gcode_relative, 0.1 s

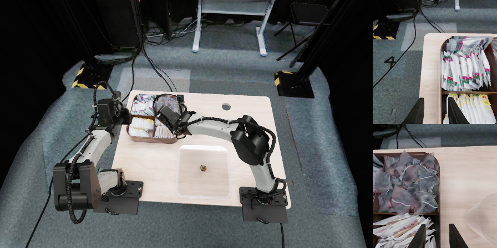R 328 71 106, 74 2 -67, 0 -100 -4, 28. L 328 331 124, 79 0 -61, 1 -100 1, 28. Camera -186 20 909, 51 2 -86, 5 -100 1

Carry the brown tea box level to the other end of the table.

T1 G91 G1 X-7.8 Y0.8 Z14.6 A0.2 B-0.1 C0.1 S68.6
T2 G91 G1 X-7.8 Y0.0 Z12.8 A-0.1 B-0.1 C0.0 S68.5
